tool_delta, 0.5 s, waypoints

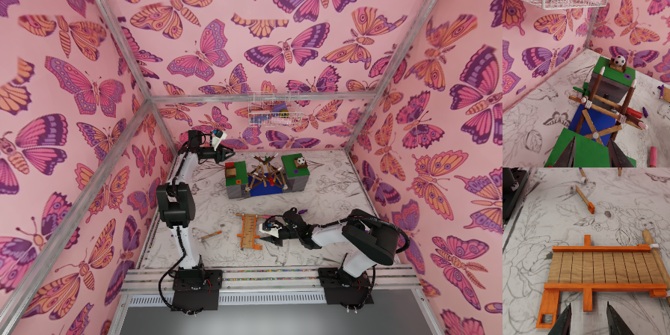R 40 840 290, -86 50 9, 7 -6 100, 32. L -101 627 616, 90 29 31, 39 -24 -89, 29. Camera 886, -1 77 64, 100 1 0

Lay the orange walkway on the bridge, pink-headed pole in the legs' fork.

R482499525499499501501 L500500500500500500501
